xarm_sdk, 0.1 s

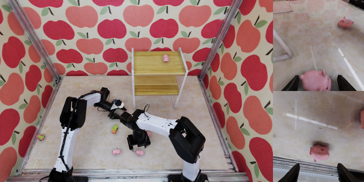R 161 -58 59, -26 -2 -97, 25 -97 -5, 67. L 399 39 19, -25 -86 -45, -96 27 1, 68. Camera -110 -40 890, 63 -1 -78, -2 -100 0
right.set_servo_cartesian([160.9, -58.3, 59.5, -177.3, 14.9, 14.9])
right.set_gripper_position(615)
left.set_servo_cartesian([398.7, 38.7, 18.6, 179.2, -63.4, -105.2])
left.set_gripper_position(619)

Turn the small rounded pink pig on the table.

right.set_servo_cartesian([162.6, -52.6, 77.1, -179.6, 2.5, 15.6])
right.set_gripper_position(626)
left.set_servo_cartesian([399.0, 45.5, 29.0, 178.3, -63.5, -104.2])
left.set_gripper_position(624)
